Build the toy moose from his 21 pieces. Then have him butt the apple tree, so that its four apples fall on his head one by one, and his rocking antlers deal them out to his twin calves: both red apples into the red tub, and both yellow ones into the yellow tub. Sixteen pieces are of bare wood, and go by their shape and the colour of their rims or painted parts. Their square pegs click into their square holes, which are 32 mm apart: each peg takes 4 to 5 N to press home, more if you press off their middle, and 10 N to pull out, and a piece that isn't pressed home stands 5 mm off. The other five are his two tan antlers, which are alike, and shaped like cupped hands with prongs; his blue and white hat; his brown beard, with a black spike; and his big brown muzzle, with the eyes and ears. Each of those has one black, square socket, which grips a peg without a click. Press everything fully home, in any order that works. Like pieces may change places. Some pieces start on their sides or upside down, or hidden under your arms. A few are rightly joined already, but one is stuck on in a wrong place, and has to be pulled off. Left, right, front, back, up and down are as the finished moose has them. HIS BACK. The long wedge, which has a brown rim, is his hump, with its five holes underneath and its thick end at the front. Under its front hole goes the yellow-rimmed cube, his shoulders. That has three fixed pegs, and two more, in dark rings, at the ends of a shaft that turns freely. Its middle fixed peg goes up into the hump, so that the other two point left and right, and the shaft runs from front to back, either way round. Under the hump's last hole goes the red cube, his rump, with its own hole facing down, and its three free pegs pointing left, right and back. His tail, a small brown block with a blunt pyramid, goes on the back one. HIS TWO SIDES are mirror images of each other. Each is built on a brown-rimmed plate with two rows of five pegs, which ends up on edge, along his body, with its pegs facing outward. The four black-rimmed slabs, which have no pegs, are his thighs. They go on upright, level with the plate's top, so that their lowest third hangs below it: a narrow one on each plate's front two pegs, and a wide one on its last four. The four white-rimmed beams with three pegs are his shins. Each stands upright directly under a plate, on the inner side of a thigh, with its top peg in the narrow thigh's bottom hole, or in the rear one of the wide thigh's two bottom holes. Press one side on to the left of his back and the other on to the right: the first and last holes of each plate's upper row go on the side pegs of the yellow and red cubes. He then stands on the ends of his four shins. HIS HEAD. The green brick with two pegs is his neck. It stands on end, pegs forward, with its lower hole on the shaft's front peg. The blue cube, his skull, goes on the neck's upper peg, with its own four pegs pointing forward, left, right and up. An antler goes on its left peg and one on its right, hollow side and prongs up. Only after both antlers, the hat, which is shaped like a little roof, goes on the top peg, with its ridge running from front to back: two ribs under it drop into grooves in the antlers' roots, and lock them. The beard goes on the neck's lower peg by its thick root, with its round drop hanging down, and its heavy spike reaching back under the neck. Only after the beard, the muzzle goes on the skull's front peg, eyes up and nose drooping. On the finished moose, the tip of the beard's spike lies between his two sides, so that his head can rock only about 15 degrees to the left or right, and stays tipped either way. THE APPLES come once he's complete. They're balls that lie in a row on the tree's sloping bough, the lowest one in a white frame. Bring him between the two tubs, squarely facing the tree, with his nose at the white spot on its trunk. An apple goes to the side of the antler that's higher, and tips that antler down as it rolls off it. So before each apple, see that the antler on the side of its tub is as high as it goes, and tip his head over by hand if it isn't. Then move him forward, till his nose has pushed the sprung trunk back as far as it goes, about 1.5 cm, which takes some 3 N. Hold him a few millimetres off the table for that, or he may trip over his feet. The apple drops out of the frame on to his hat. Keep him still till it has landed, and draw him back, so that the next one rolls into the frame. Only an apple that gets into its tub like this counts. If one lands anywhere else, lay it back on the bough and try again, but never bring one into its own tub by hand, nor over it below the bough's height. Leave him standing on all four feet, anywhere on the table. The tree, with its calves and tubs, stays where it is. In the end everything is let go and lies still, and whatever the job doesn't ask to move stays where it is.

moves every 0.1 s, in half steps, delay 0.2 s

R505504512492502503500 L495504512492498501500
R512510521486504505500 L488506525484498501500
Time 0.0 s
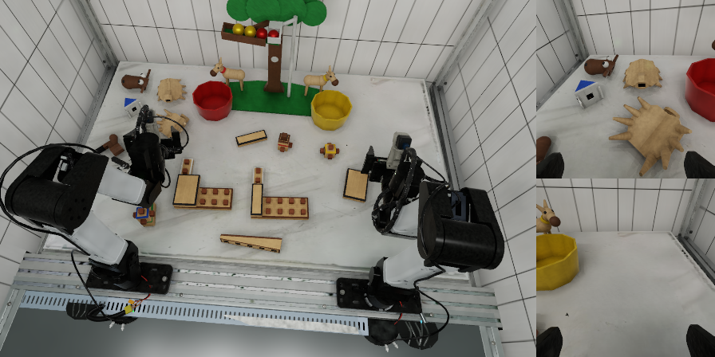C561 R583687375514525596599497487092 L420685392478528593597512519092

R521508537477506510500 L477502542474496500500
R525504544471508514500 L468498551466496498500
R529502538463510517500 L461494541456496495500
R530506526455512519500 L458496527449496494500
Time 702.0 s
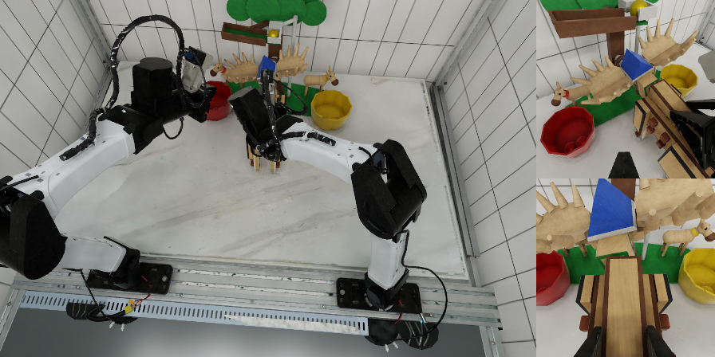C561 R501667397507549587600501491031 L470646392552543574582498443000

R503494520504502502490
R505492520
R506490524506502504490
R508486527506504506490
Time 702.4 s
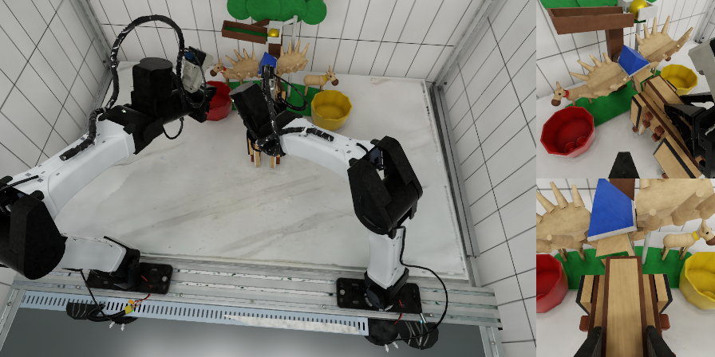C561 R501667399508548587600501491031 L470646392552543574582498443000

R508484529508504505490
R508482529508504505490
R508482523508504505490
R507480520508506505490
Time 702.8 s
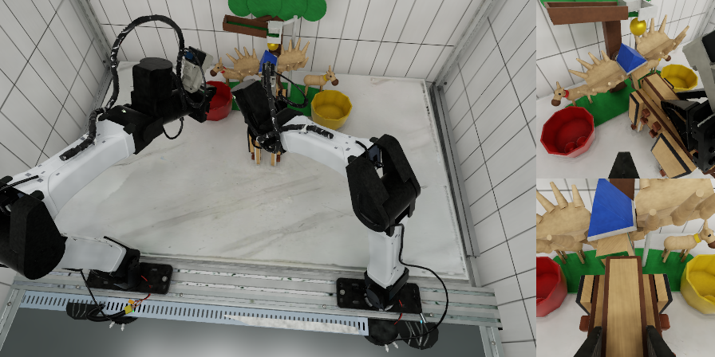C561 R501667402507549587600501491031 L470646392552543574582498443000

R507480516508506505490
R505480516508506505490
R507480516508506505490
R505480516508506505490
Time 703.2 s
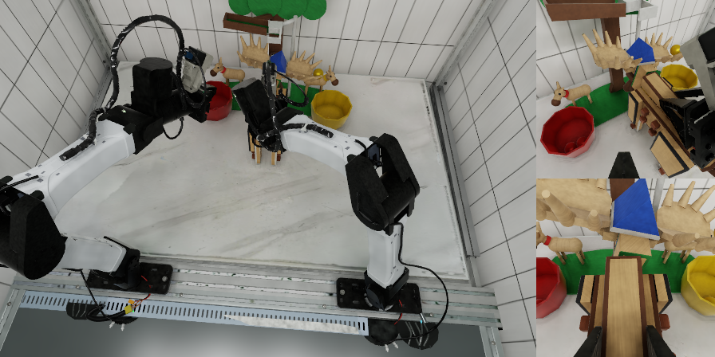C561 R501667402507549587600501491031 L470646392552543574582498443000

R507480516508506505490
R507480516508506505490
R507480516508506505490
R505480516508506505490
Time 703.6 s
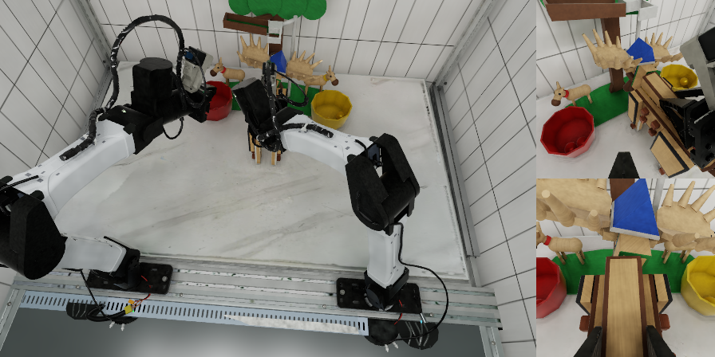C561 R501667402507549587600501491031 L470646392552543574582498443000

R507480516508506505490
R507480516508506505490
R507480516508506505490
R507480516508506505490
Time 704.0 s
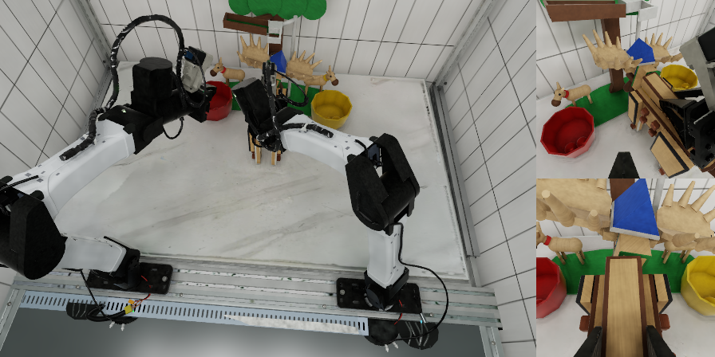C561 R501667402507549587600501491031 L470646392552543574582498443000

R507480516508506505490
R507480516508506505490
R507480516508506505490
R507480516508506505490
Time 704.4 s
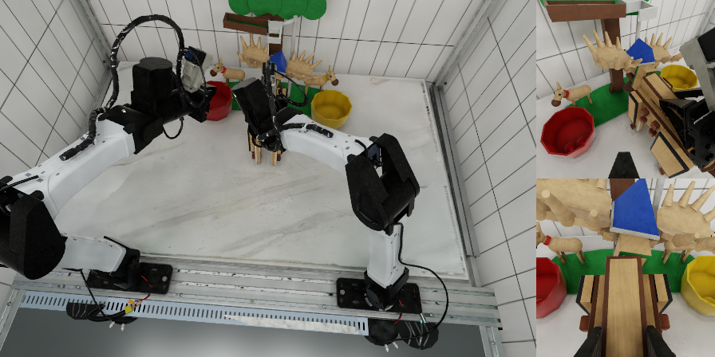C561 R501667402507549587600501491031 L470646392552543574582498443000

R504484502508504505490
R501486490506504504490
R498490478504502504490
R498492466
R500494468
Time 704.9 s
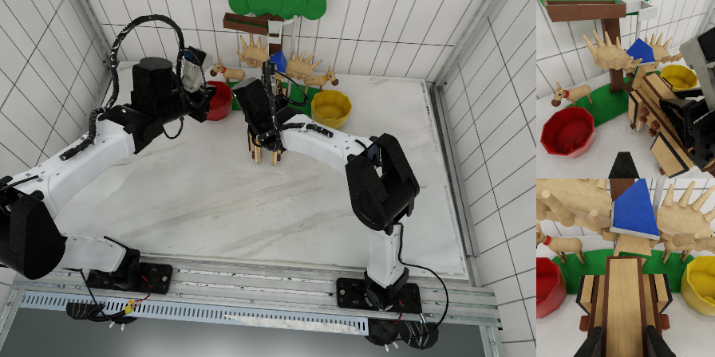C561 R501667402507549587600501491031 L470646392552543574582498443000

R501496460502502500490
R501494456
R503494454
R505494456
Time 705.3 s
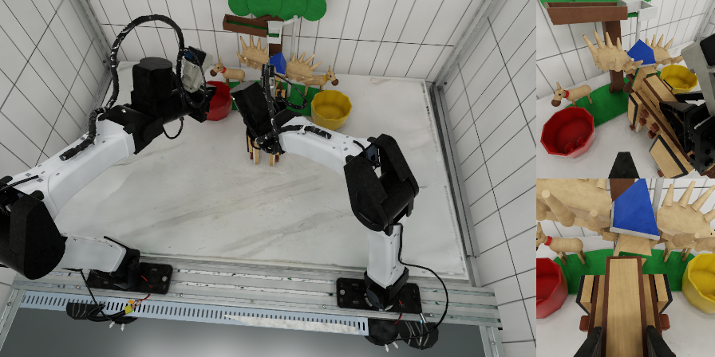C561 R500668401508548587599502490031 L470646392552543574582498443000

R507492455498498500490
R507492455
R507494453
R507496455
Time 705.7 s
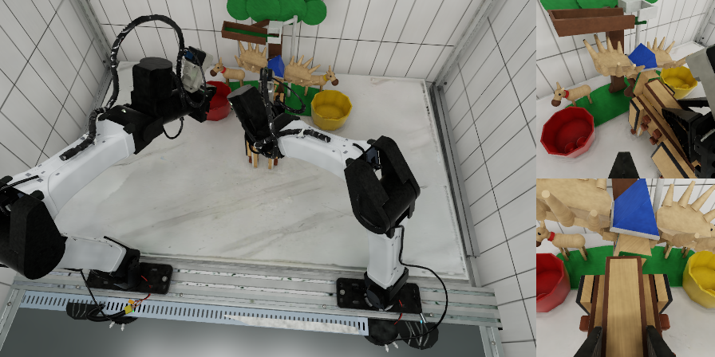C561 R500668398507548587600502491031 L470646392552543574582498443000

R507496459
R507494463
R510494467
R510494467
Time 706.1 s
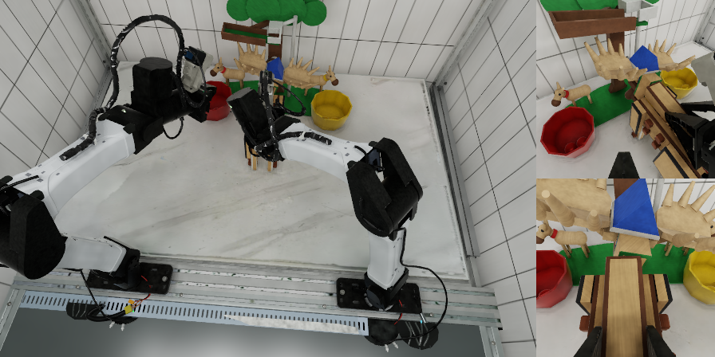C561 R499668396506548587600503491031 L470646392552543574582498443000

R510494467
R510494467
R510494467
R510494467
R510494473
R509496483
R511502491498502494490
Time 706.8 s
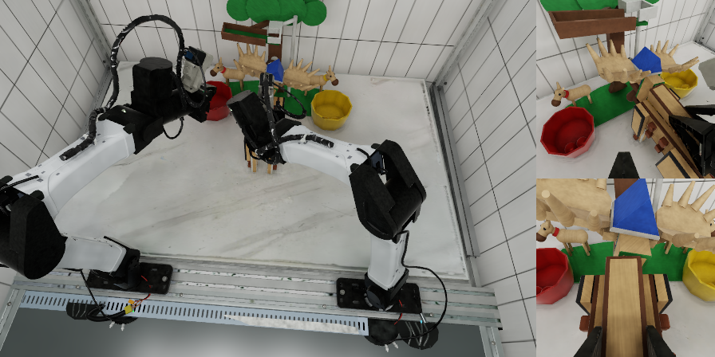C561 R499667393505548588600504492031 L470646392552543574582498443000

R512510495495502492490
R510512495495502492490
R510512495495502492490
R508512495496502494490
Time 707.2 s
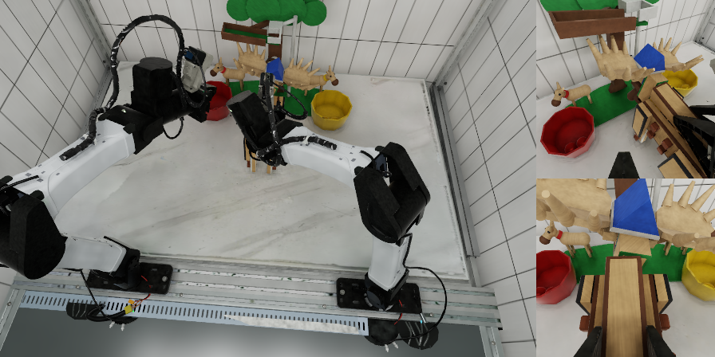C561 R499666393505547588600504492031 L470646392552543574582498443000

R508510495496500494490
R508512495496500494490
R508512495496500494490
R508512495496500494490
R508510495496500494490
R505512490496500494490
R505514484496500494490
R505514480496500494490
R504512478496500494490
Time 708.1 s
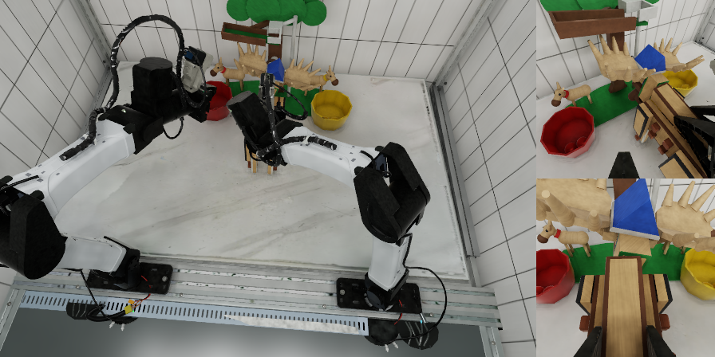C561 R500667392506548588600503491031 L470646392552543574582498443000

R504508478
R505506482
R507504487
R510506493
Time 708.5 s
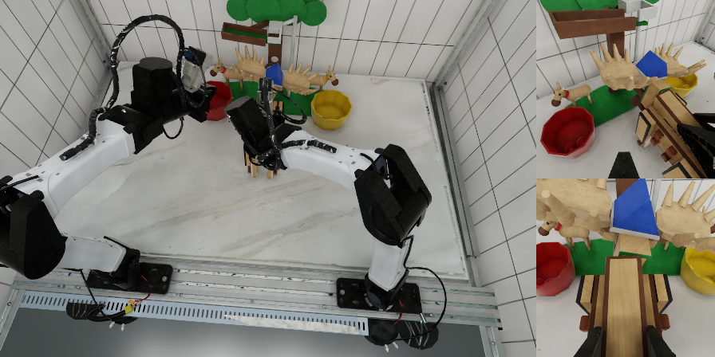C561 R499667389505548587600503493031 L470646392552543574582498443000

R510506495
R510508495
R510506495
R510508495
R510508495
R510508495
R510506495
R510506495
R510506495
R508506497
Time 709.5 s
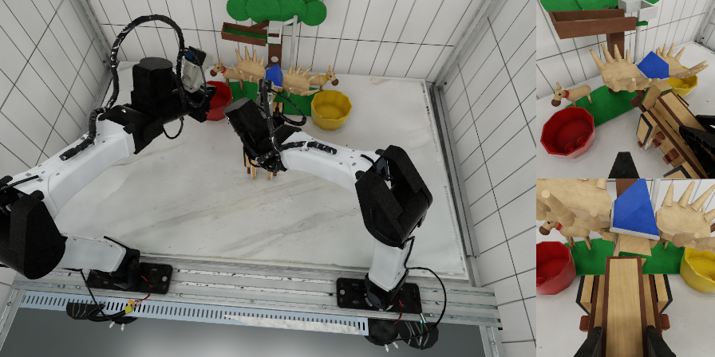C561 R499667389506548587600502492031 L470646392552543574582498443000

R508506497
R506504498
R506504498
R506504498
R506504498
R506504498
R506504498
R504502498
hold
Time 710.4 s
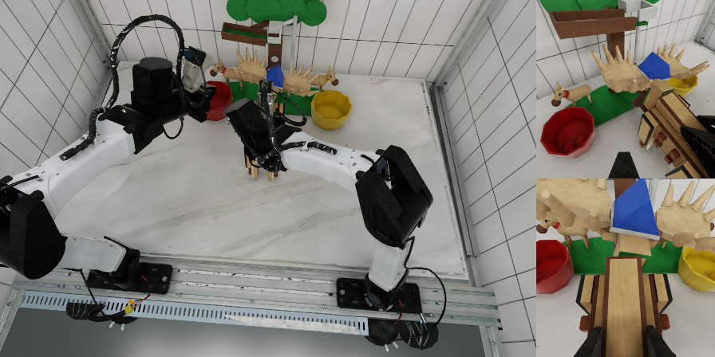C561 R500668389507549587600501492031 L470646392552543574582498443000

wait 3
R502504500
R500510500
R502520498498498498490
R502530496494498496490
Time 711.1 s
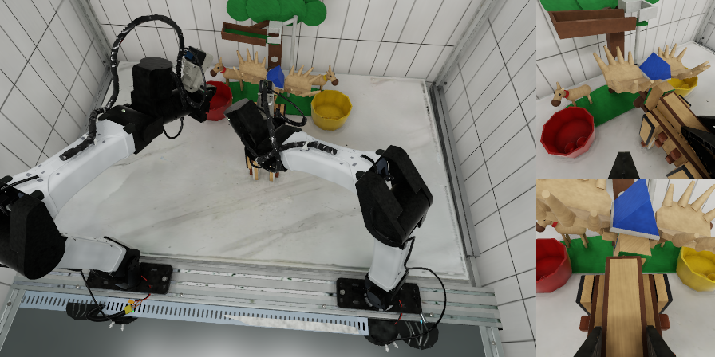C561 R500668388507549587600501491031 L470646392552543574582498443000

R503546490489496493490
R503560488483494487490
R503560488483494487490
R505572484479494486490
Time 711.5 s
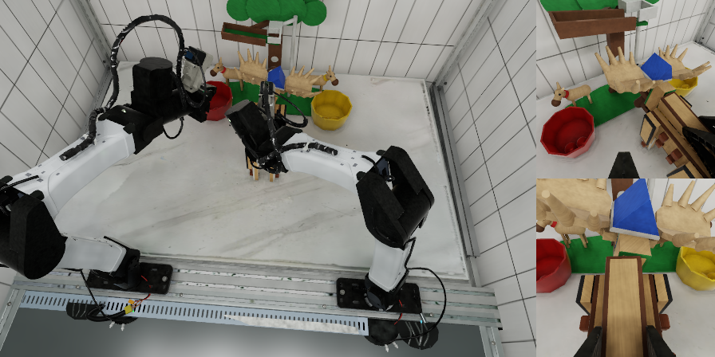C561 R500668388507549587600501491031 L470646392552543574582498443000

R505580482477492484490
R507586479475492482490
R508592477472492480490
R506592477472492480490
R508598475470490478490
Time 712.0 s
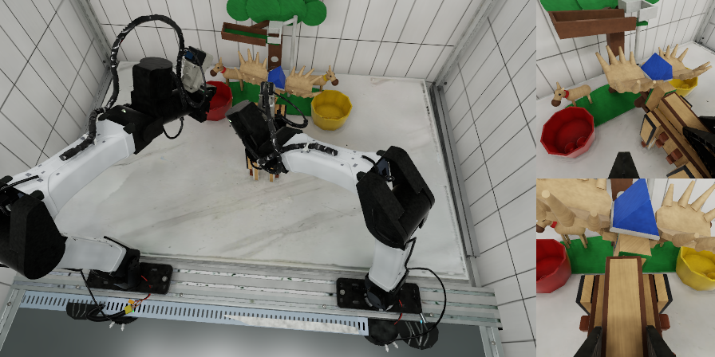C561 R500668388507548587600502491031 L470646392552543574582498443000

R510602473468490478490
R510608471466490476490
R512612469464490477490
R512612469464490475490
R512612469464490475490
R512612469464490475490
R512612469464490475490
R512612469464490475490
R512610469464490477490
R512608469466490476490
R512608469466490476490
R512606469466490476490
R512608469464490477490
R512608469464490477490
R512606469464490477490
R512606469466490476490
R512606469466490476490
R512606469466490476490
R512606469466490476490
R500500500500500500490
hold
hold
R500504500
hold
R500502500
R500500500
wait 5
R500500500500500500540
R500500500500500500540
R500500500500500500538
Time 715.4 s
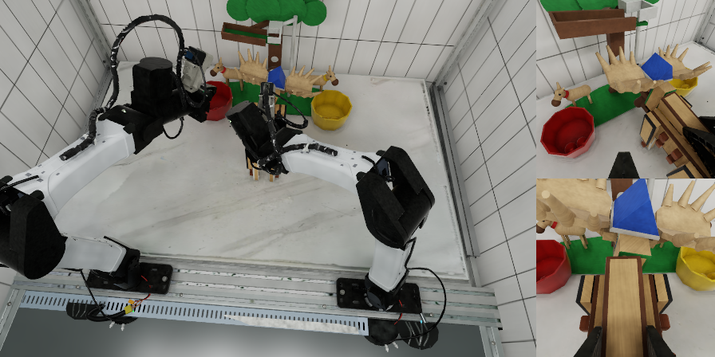C561 R500668388507548587600502491052 L470646392552543574582498443000

R500500500500500500508
hold
hold
hold
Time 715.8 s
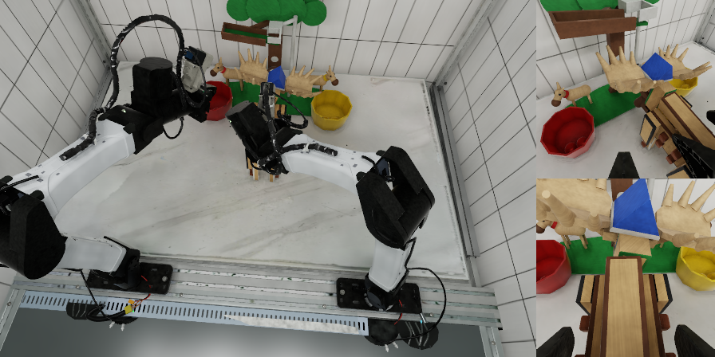C561 R500668388507548587600502491075 L470646392552543574582498443000

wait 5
R498488478
R497476456
R495460434
R496446424
R503426430
R509414437500506498500
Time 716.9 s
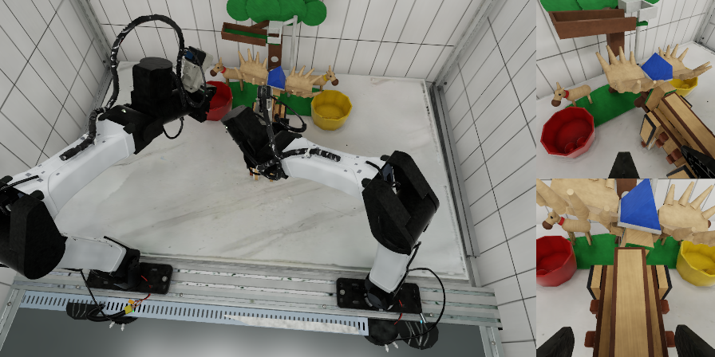C561 R498664381505548588600502494075 L470646392552543574582498443000

R511416453500506498500
R511420463500506498500
R516452475500506498500
R515476485498506496500
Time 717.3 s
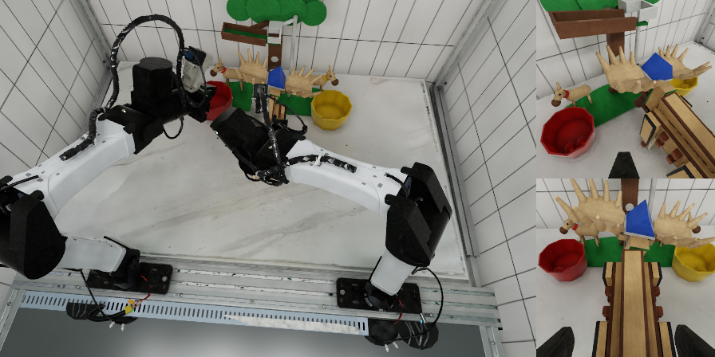C561 R497651372505547588600503493075 L470646392552543574582498443000

R513490491
R508488493
R504484496
R502484498
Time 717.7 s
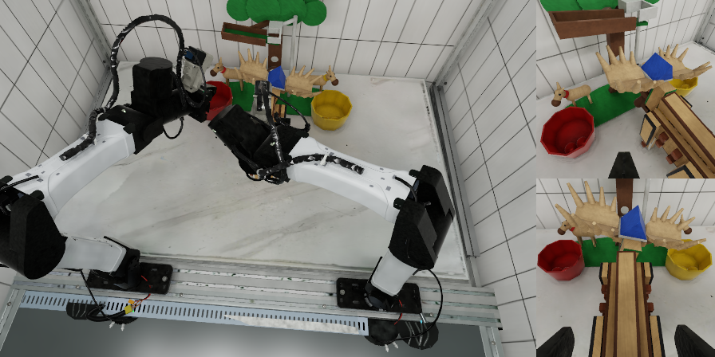C561 R498651371507549587600501492075 L470646392552543574582498443000

R500484498
R500482498
R500482498
R500482498
R500482498
R500482498
R500486500
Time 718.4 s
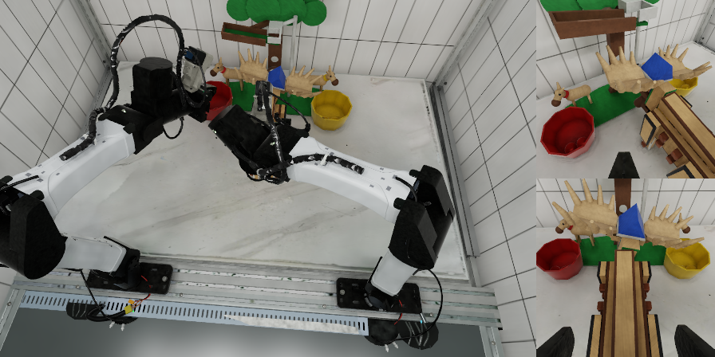C561 R499650371507549587600501491075 L470646392552543574582498443000

R502492500
hold
hold
L493496492500500502523
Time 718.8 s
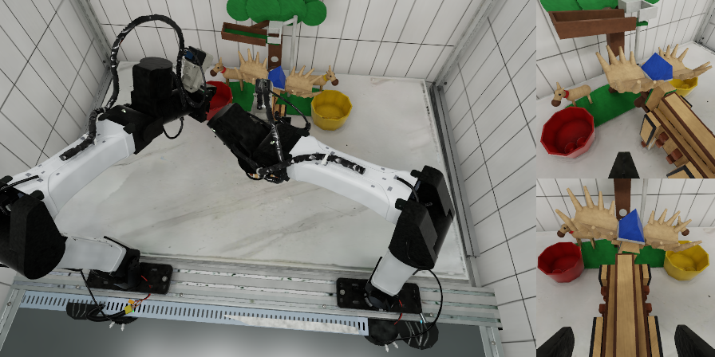C561 R499649371507548587600501491075 L470646392552543574582498443000

L489492485500500502523
L484488479500500502539
L480486471500500502524
L478486468498500502535
L478492470498500502524
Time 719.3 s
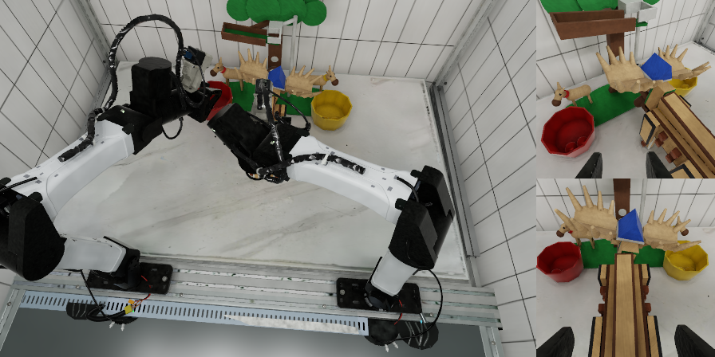C561 R499649371508548587600501491075 L469643390553541574582499443052

L480502471496502502512
L480508475494502502523
L480512473492502505523
L482514471492502505512
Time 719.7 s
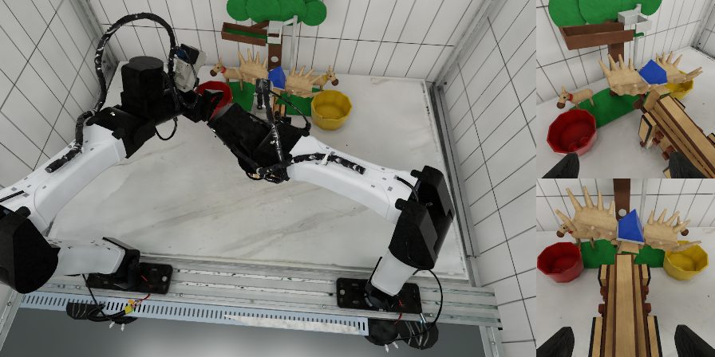C561 R499649371508548587600501491075 L467640388553540575582499443080

L486514473494502502500
L488514479494502502500
L491520483494502502500
L491522487492502503500
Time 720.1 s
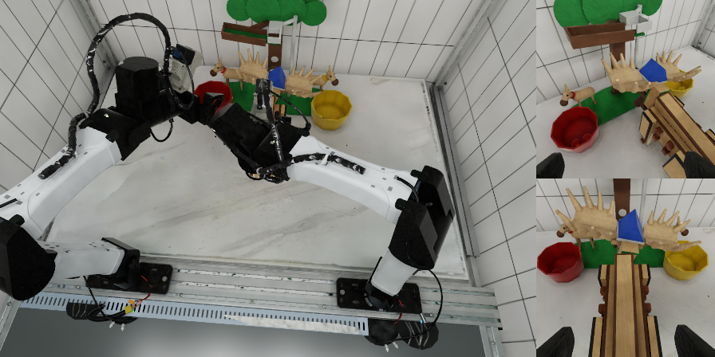C561 R499649371508548587600501491075 L466639386552540575582499443092

L491520487494502502500
L491520487494502502500
L491518487494502502500
L493518486494502502500
L493518486494502502500
L491518487494502502500
L491518487494502502500
L493518486494502502500
L493518486494502502500
L493518486494502502500
L493518488494502502500
L491518487494502502500
L493514488
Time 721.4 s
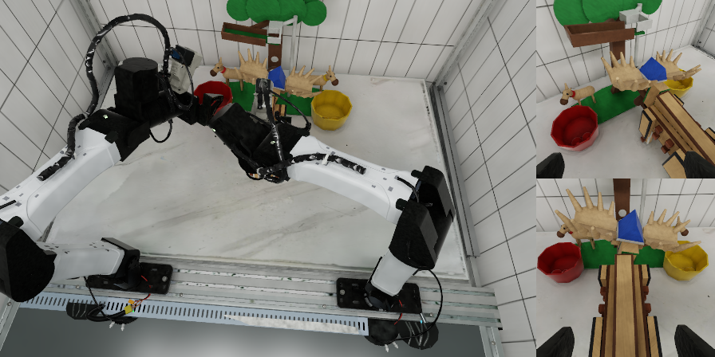C561 R499649371507548587600501491075 L466640386552541575582499443092

L493512490
L495510490
L495510490
L495510490
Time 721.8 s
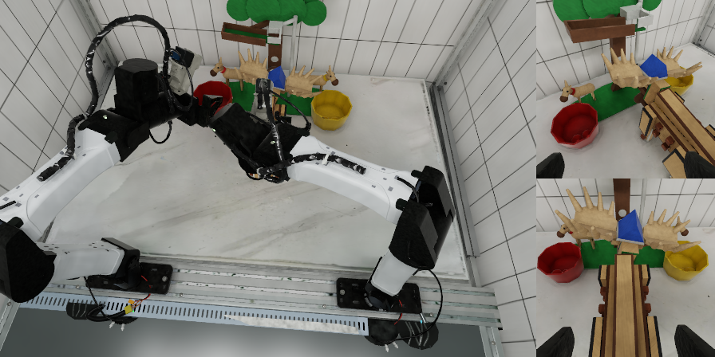C561 R499649371507548587600501491075 L465641386552542575582499443092

L495510490
L497510490
L497508492
L500504494
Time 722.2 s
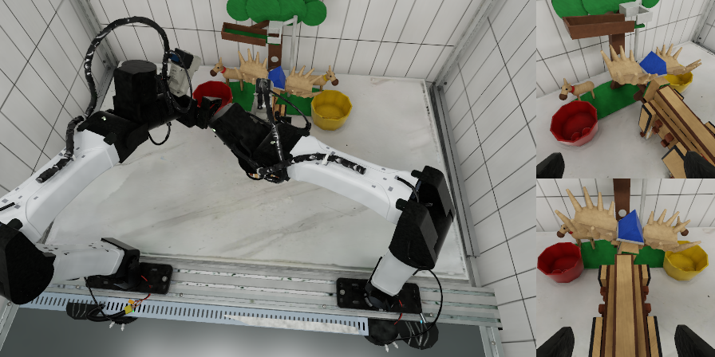C561 R499649371507548587600501491075 L465641385552543574582499443092

done
